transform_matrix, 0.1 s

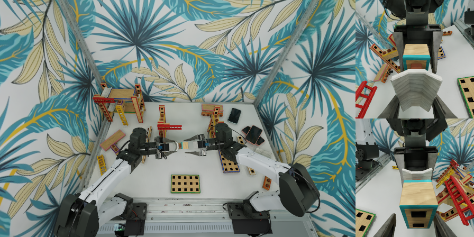R 244 6 228, 2 98 -21, 89 8 45, 53. L 242 69 232, 23 -94 -25, -88 -9 -47, 43. Camera -114 65 896, 62 -2 -78, -1 -100 2
right matrix: -0.458 0.889 0.015 0.244 0.190 0.081 0.978 0.006 0.868 0.451 -0.206 0.228; gripper: 0.053
left matrix: -0.416 -0.880 0.228 0.242 -0.330 -0.088 -0.940 0.069 0.848 -0.466 -0.254 0.232; gripper: 0.043

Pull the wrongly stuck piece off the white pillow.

right matrix: -0.478 0.878 0.029 0.247 0.187 0.069 0.980 0.013 0.858 0.474 -0.197 0.231
left matrix: -0.416 -0.879 0.231 0.243 -0.332 -0.090 -0.939 0.069 0.847 -0.468 -0.254 0.233; gripper: 0.000
